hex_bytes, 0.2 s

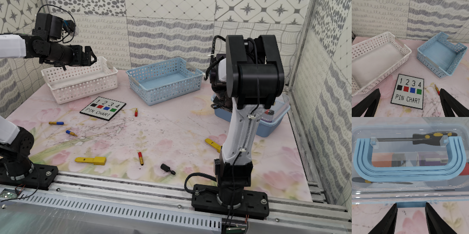R 213 545 792, 43 78 45, 73 -1 -68, 46. L -333 408 909, 27 53 80, 96 -13 -23, 94. Camera 638, 0 59 81, 100 0 0

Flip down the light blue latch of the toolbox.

7E18017FE7FA9AC800A7B800800800800800800000
